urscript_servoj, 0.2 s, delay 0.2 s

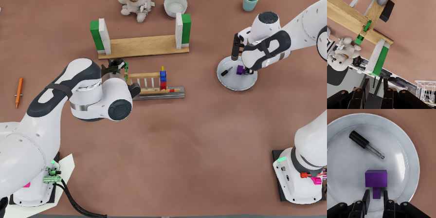R joints 10 15 7 -143 -7 158 -53, 439 -382 28, 0 0 -100, 98 -22 0, 27. L joints 2 -45 -71 -155 25 145 55, 329 216 255, 79 26 -56, -50 80 -33, 27. Camera -298 -1 1232, 41 1 -91, -1 -100 -1
servoj([0.1669, 0.2670, 0.1278, -2.4997, -0.1145, 2.7576, -0.9325]) # right
rq_move(178) # right
servoj([0.0431, -0.7881, -1.2339, -2.7135, 0.4292, 2.5333, 0.9586]) # left
rq_move(177) # left

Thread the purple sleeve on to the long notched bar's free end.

servoj([0.1741, 0.2983, 0.1178, -2.4952, -0.1299, 2.7875, -0.9203]) # right
rq_move(175) # left
